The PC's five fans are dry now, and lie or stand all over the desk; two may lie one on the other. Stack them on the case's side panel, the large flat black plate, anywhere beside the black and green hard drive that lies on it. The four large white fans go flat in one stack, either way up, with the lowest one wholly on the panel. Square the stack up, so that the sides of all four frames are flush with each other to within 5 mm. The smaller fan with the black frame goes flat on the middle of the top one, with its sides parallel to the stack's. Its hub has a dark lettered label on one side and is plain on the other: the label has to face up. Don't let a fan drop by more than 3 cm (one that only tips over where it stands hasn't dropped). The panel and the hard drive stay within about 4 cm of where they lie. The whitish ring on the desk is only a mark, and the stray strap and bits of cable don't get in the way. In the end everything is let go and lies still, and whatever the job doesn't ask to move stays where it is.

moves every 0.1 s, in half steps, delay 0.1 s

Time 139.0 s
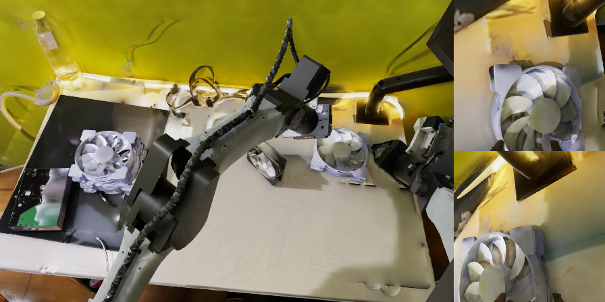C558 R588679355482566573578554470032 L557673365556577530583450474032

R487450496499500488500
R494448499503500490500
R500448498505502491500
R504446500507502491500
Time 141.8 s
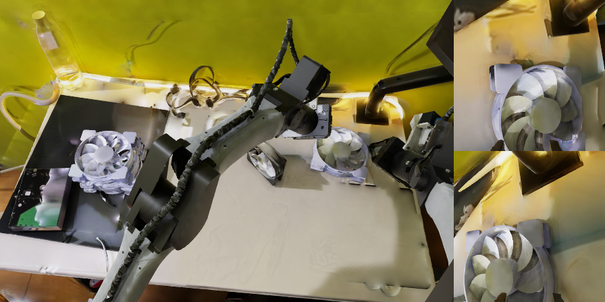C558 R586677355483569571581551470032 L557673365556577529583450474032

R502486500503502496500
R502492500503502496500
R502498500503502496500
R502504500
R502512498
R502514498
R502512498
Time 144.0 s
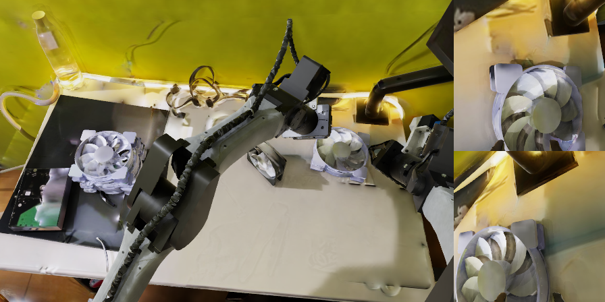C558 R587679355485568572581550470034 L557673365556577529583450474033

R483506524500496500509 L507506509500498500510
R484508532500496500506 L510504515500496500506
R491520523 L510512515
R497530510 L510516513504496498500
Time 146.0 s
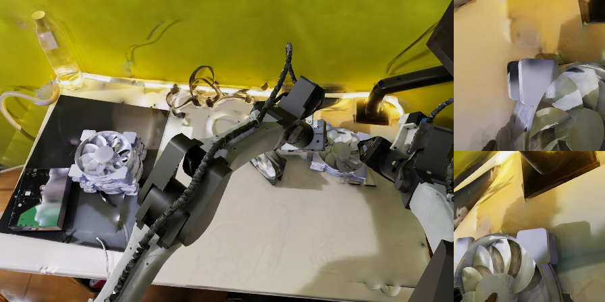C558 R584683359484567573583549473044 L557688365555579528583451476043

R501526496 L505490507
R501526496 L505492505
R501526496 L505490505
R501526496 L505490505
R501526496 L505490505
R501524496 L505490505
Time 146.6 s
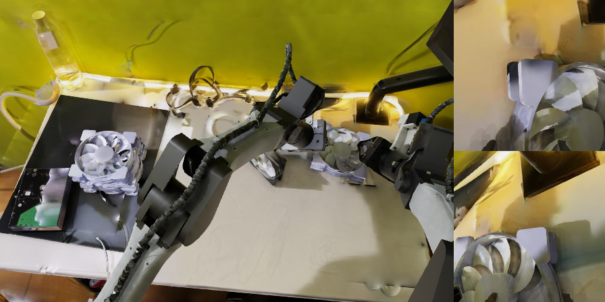C558 R584683359484567573583549473044 L557688365555578528583450475043

R502518498 L505490505
R502508498 L505490505
L505492505
L502492504
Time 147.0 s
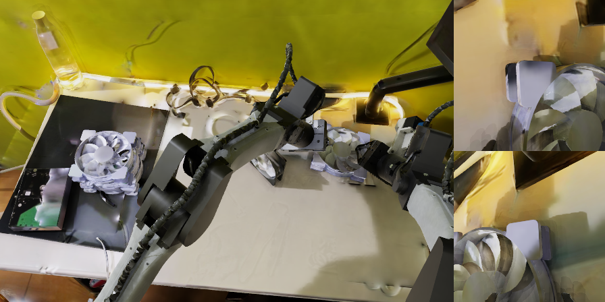C558 R584686359484568571582549472044 L558687366555578529583450475043

L500494504
L500494502
L500494502
L500494502
L500494502
L500494502
L500494502
L500494502
R490498503 L510494499
R481498506 L520494496
R475496509502496502500 L527490491500502496500
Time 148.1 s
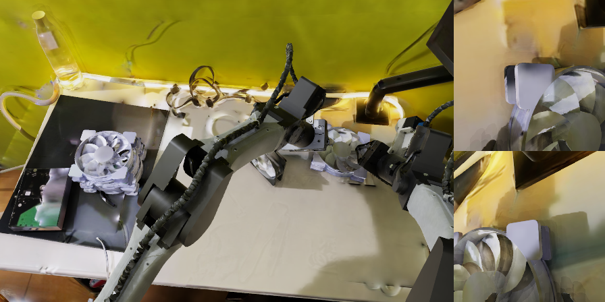C558 R584686359484568571582549472044 L558687366555578530583450475043

R467492510504492503500 L531486490501506492500
R463490511507490505494 L529488490499508490494
R461488511507486507493 L529486490501508488494
R461468513509486507500 L531468490501508488495
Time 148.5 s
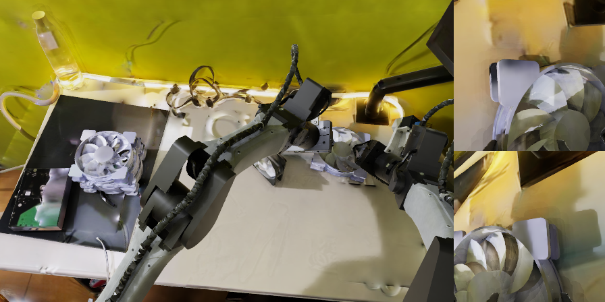C558 R582687359484568571582549472040 L560686365556577530583450475040

R462446517511486507500 L535448490502510486500
R461424513509486509500 L533430486501510488500
R459402507507486509500 L528412482499510488500
R452380506507488509500 L526396479501510488500
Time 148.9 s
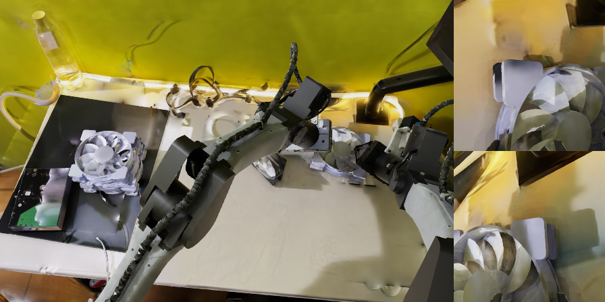C558 R582686359483569570582549471037 L560685365555578530583451476037

R448362504509488509500 L521386475500512486500
R435338498513488508507 L504368469500510486506
R438358502515488506507 L509372473504510483506
R429358495513490506500 L495354472506508485505
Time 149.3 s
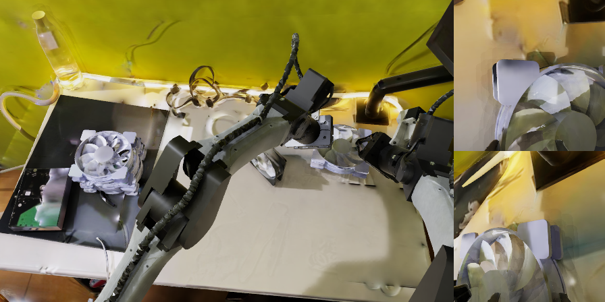C558 R580676358482570569581551470042 L559680363554580527584451477041

R424362489509490507500 L482350470506510485500
R411358483507490505500 L469350463504510487500
R422380487507490505500 L480376468504512487500
R418380488511490505500 L478382466506512485500
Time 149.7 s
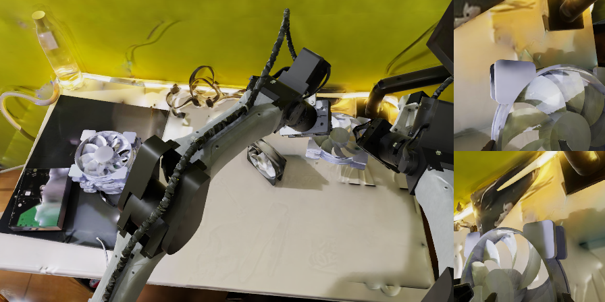C558 R574662356481569570581551471044 L553665362554579529584451477044

R414382486511490505500 L473388461504514485500
R401396484507488505500 L457394459504514485500
R391400483509488505500 L447392464506512483500
R410412487511488505500 L464404468508512483500
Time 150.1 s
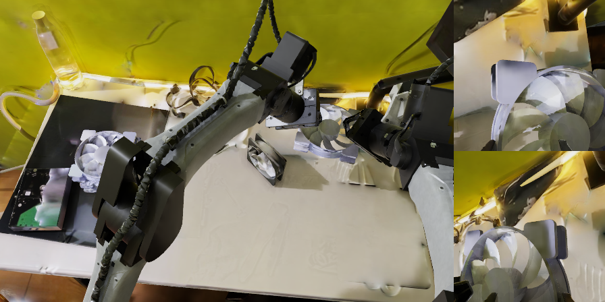C558 R565653354480569570581552472044 L544656360554579530584451478044

R408420489513490504500 L466414472510514483500
R404426492513492504500 L462424472510514483500
R410436491513492504500 L468436472508516483500
R400438490513490504500 L461436477510514483500
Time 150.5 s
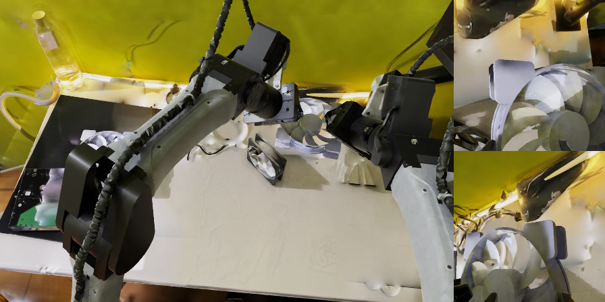C558 R555648353479568570581552474044 L533651358553579531585451479044

R396440491515490504500 L458438473512514480500
R401440494515490504500 L462442470510514483500
R394440493517490506500 L456442471510512483500
R394438493517490506500 L456440473510514483500
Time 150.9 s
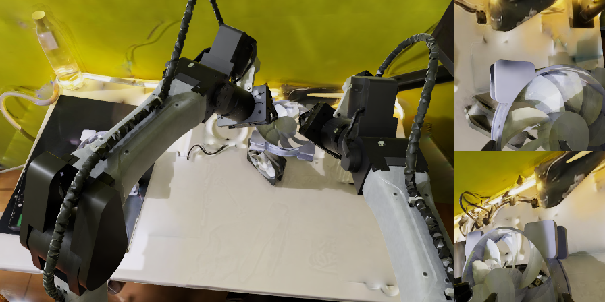C558 R543648352477569569582552475044 L521650357552579532585451481044

R400438490515490506500 L460446469510514483500
R396436493517490506500 L456448467508514483500
R395436495517490508500 L453454463506514483500
R399436496517490508500 L457456465506516483500
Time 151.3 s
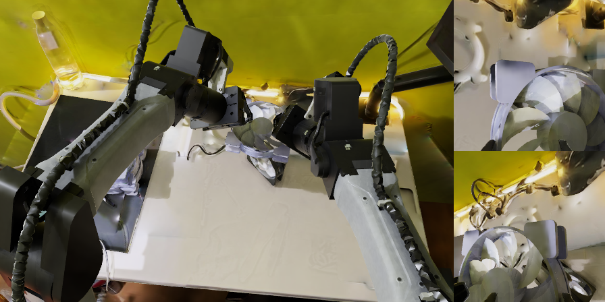C558 R530647351476569568583551477044 L509649355552579534586451483044

R395438495517490508500 L455458463504516485500
R391442495515490508500 L451460462504514485500
R399444498515490510500 L459462463504514485500
R395444499515488510500 L455464461504514485500
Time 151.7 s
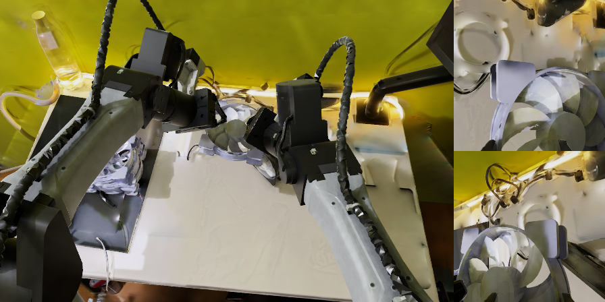C558 R518647349474569568583551479044 L496649353551578535586451485044

R393448501515490510500 L453466461506514485500
R400454502515490508500 L461470462504514485500
R393466501513490508500 L455472461504514485500
R393476501509490509500 L455472463504514485500
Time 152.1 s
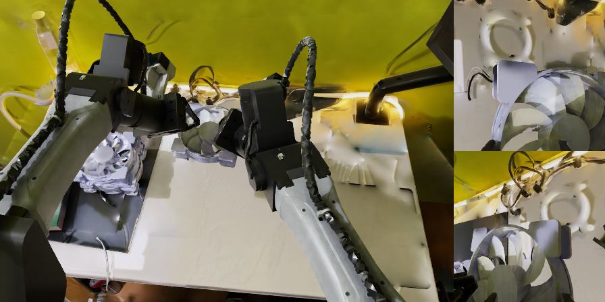C558 R505645347471568568583553483044 L484649351550578537586451487044

R402476502509492509500 L463472462504514483500
R397478501509490509500 L459474463504512485500
R395478499509492509500 L459476461506514483500
R401478498509492509500 L465476464506514483500
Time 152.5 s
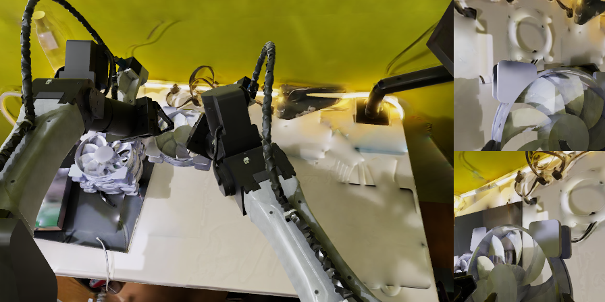C558 R493647346469568567584553485044 L471650349550578538586451489044

R397480497509490509500 L463480464504512483500
R395482495507490509500 L462484466502512484500
R401480496507490509500 L470484469502512482500
R396482493507490507500 L464484470502510484500
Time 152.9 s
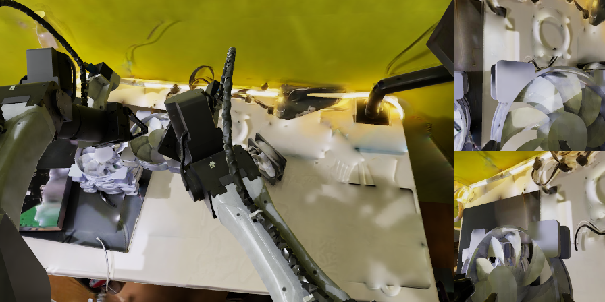C558 R480648345467567566584554488044 L458651348548578539587451491044

R394486487505490507500 L462484472504510481500
R400486488505490507500 L469484476504510481500
R396488487505490509500 L465486480504510481500
R394486487505490509500 L464486482504510481500
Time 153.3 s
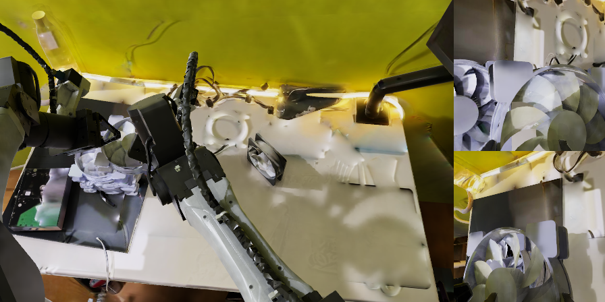C558 R468650344465567565584554490044 L446653345547578541587451494044

R398482488507490509500 L470482486506508481500
R398488490509490511500 L472498487506506481500
R402494492512488513500 L475514491506506483500
R413494495512490513500 L487516494506508481500
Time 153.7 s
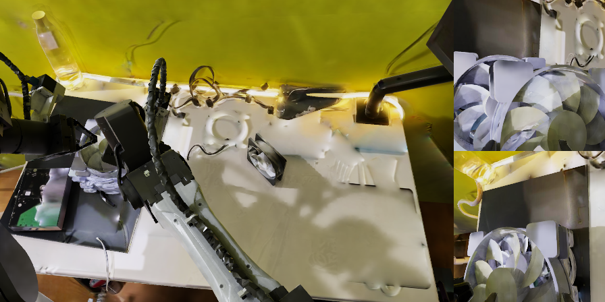C558 R456653344463566565584554493044 L434655344545578543588452496044

R429508497510490513500 L501524494504508481500
R445516497509492511500 L514528496506508481500
R459516497507492511495 L525528493504508479495
R467524494507492509495 L529528490501506478495
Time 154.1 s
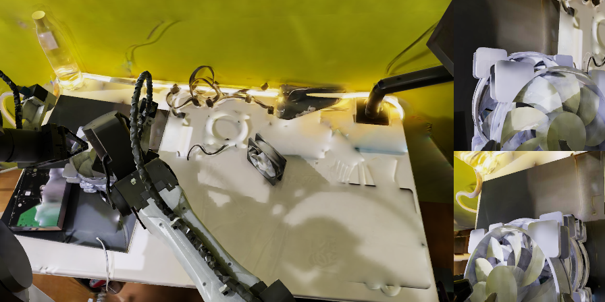C558 R451659343462566564584554494043 L429661344544578544588452497043

R465516494507492509500 L531518492501506478500
R463506496509492511500 L533510492502506480500
R466494498507492511500 L529506492500506482500
R471498495505494509500 L527506491498506482500
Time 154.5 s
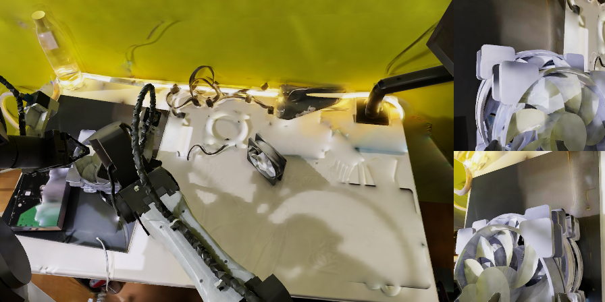C558 R452665343463566565584554493040 L429665344545577545587451496040

R483500496502496504500 L523506489496504486500
R494506499500498498500 L517506492497504490500
R506508499499500494500 L513506492495502493500
R516512502497502490500 L509506493494500497500
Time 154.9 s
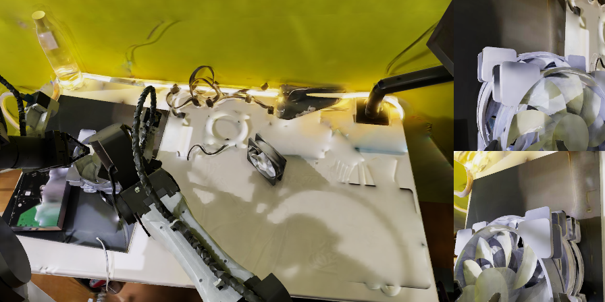C558 R451665344463566566584554493040 L428666345545577546587452496040

R536510500497500490500 L487500496494500497500
R556504497497500492500 L463496496494500497500
R554460495500500502495 L468474482505500505540
R552406500501500512495 L481450464516498514540
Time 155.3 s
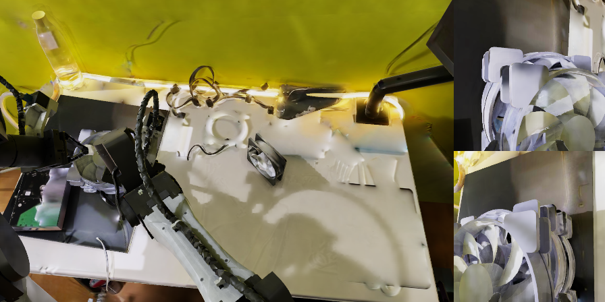C558 R454668343463568564585553493039 L426666345544578545588452497049

R525400503502500518500 L519448441525498525522
R494400501507498525500 L538444433534496534500
R481420496507498521500 L541452437541494539500
R481434496506498515500 L536462451541492539500
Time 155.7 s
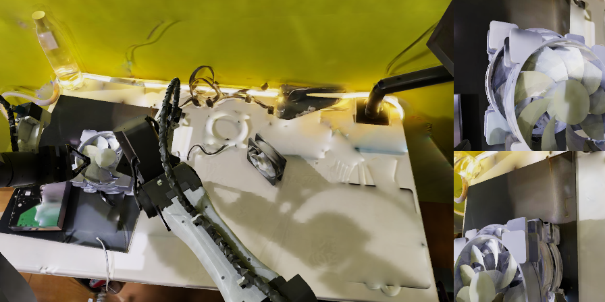C558 R460662344461567564582557490035 L428661335534578553593463495079

R486438498507498511500 L519472475532494528500
R488438499509498509500 L512474484527492525500
R490438499509498509500 L508476487523492523500
R490438499509498509500 L513480478521494522500
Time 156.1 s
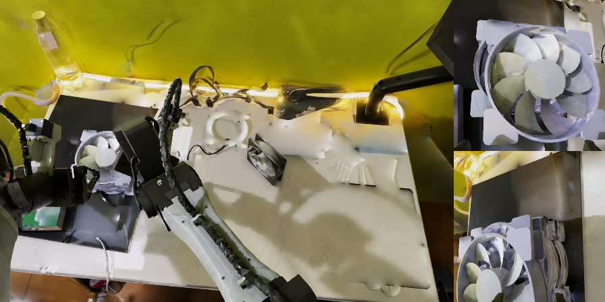C558 R459662344460567563580559489035 L433658329520573566598480493079

R490438499511498509500 L512476480520494518500
R490438499511498509500 L504480487516494514500
R490438499511498507500 L507486491513496510500
R490440499511498507500 L509488493513496510500
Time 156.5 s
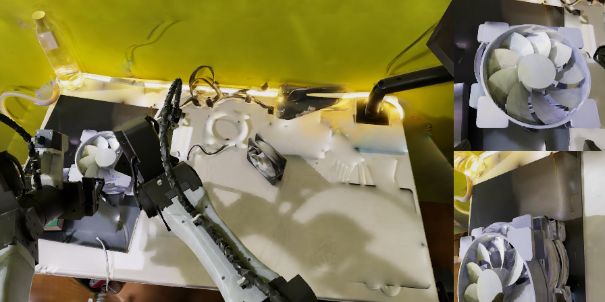C558 R459662344459566563580559489035 L435656325512569572599489493079

R492438499511498507500 L511488495514496512500
R490438499511498507500 L511484495516496512500
R492438499511498507500 L509484495516494512500
R492438499511498507500 L504486498513494510500
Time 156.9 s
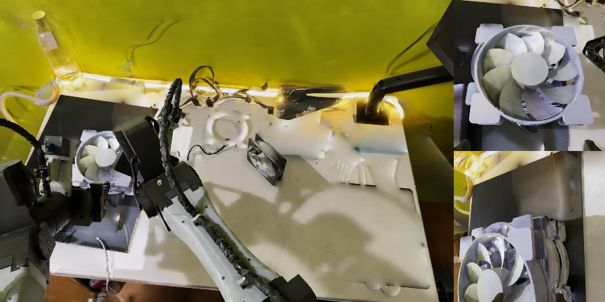C558 R459662344459566563580559489035 L437656324508565575600496493079

R492438499511498507500 L500486500509496507500
R490438499511498507500 L494488503506496503500
R490440499511498507500 L496488502506498501500
R492442499509498507500 L498490502
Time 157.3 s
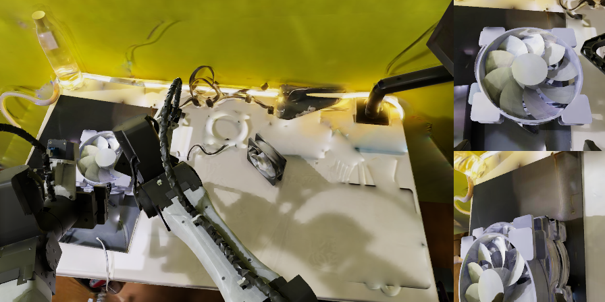C558 R459661343459566563580559489035 L438655323504564577600499495079

R492446501509498507500 L498490502
R492448501509498507500 L498490502
R494448501509498507500 L500490502
R494448501509498507500 L500490502
R494448501509498507500 L500490502
R494448501509498507500 L500490502
R494450501509498505500 L498490502
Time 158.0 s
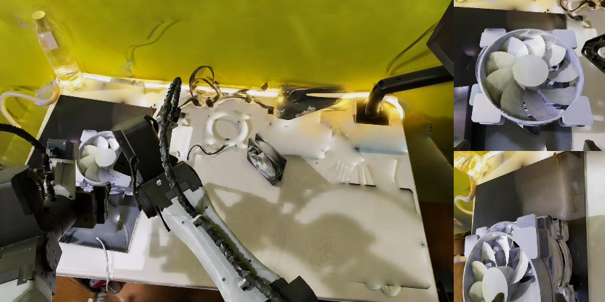C558 R458660343459566563580560490035 L438655324504563577600499495079

R494454503509500505500 L498490502
R494464503506500503500 L500490502
R494468503506500503500 L500490502
R494468503506500503500 L500490502
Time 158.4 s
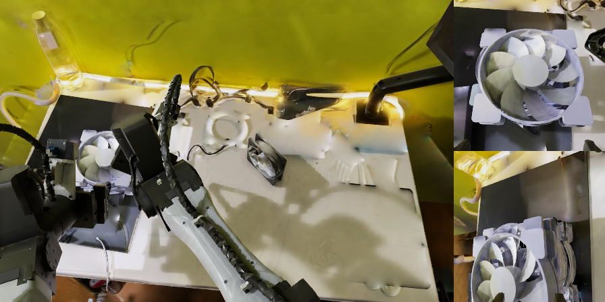C558 R458658343458564564579561491035 L438655324504563577600499495079

R496472500506500503500 L500492500
R496472500504500503500 L500490502
R496472500504500503500 L498490502
R496472500 L498490502
R496472500 L500490502
R496472500 L500490502
R496472500 L500490502
R496472500 L500490502
R496474500 L500490502
R496478500 L500490500
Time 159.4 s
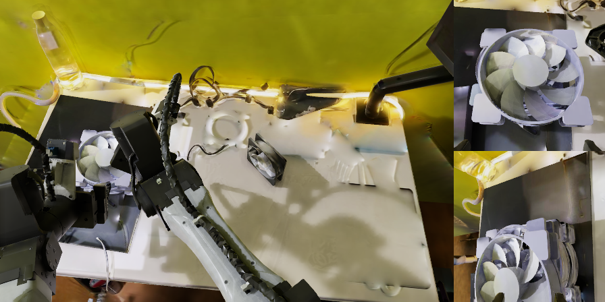C558 R458657344457564564578561491035 L438655324504563577600499495079

R498486500 L500490502
L500490502
L500490502
L500490502
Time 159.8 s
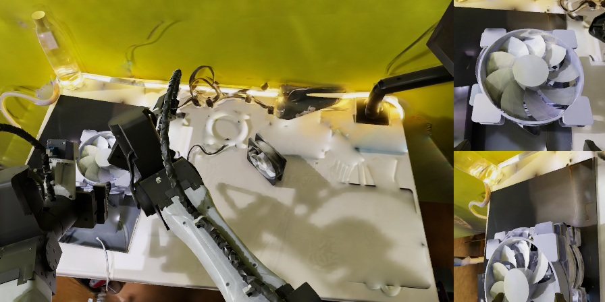C558 R457654344457562565578562492035 L438655324504563577600499495079

L474494515504510500500
L449496530504520501500
L433494543504530501500
L440488554506542503500
L447476557513550504500
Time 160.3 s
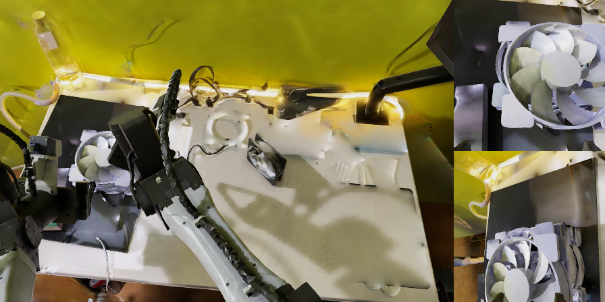C558 R457654344457562565578563492035 L428659327508567574600496493079

L450468554517552506500
L450478551515552504500
L453488542510550501500
L454492538508548499500
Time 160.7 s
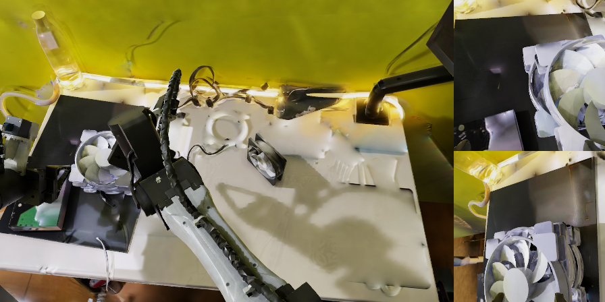C558 R457654344457562565578562492035 L415658337520565574597499475079

L460502539506546497500
L465512543505544495500
L480516533505538493500
L502534530503526492500
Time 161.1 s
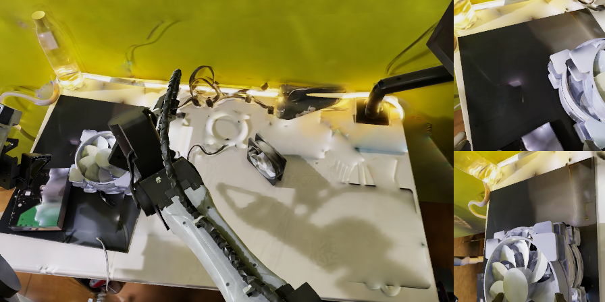C558 R457654344457562565578562492035 L405660346532564570590501457079

L520542528503518492500
L523532523503512492500
L524536529505508493500
L522536528505506491500
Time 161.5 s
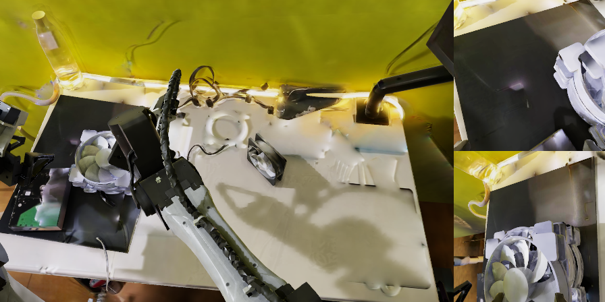C558 R457654344457562565578562492035 L404666351537564567587501451079

L521540526503504492500
L517534520501502490500
L519528510501502490500
L521524504499502490500
